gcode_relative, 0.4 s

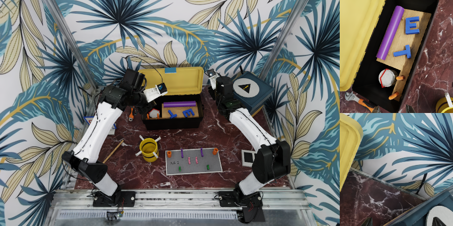R 491 -220 299, 93 -13 -35, 9 -84 54, 56. L 344 103 335, 47 -41 -78, -86 -40 -31, 23. Camera -146 11 974, 56 2 -83, 0 -100 -2

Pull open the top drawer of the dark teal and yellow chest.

T1 G91 G1 X-32.0 Y-22.5 Z-33.4 A15.9 B0.8 C-23.3 S55.1
T2 G91 G1 X0.0 Y0.0 Z0.0 A0.0 B0.0 C0.0 S23.8
